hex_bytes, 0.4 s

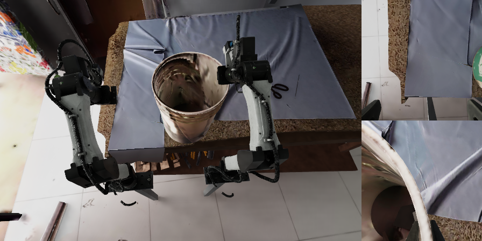R 167 569 505, -15 77 62, 99 6 16, 13. L -316 602 419, -5 89 45, 100 1 7, 94. Camera 1539, -1 88 47, 100 1 0

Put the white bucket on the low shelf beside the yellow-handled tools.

8D57EE703863864860FE8800800800800800800000
